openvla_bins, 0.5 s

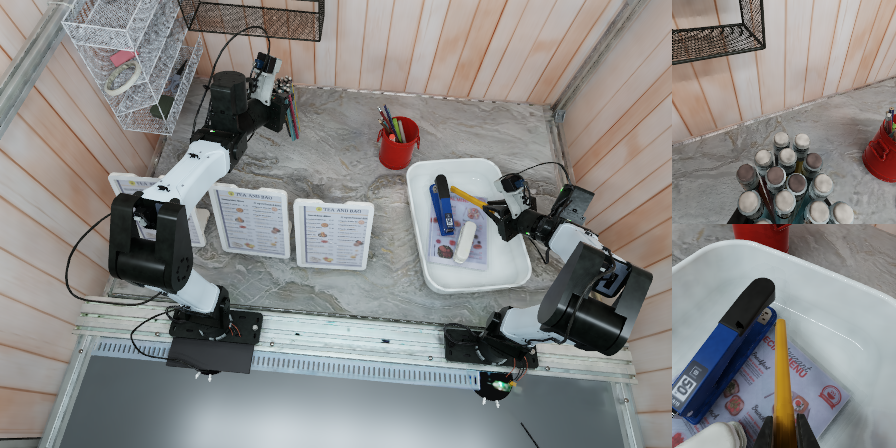R 369 -40 960, -49 -35 80, 81 -53 26, 14. L -116 -284 888, 47 -57 67, 87 45 -23, 31. Camera 921, 2 -46 -89

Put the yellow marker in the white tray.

128 133 137 128 128 128 23 128 128 128 128 128 128 0
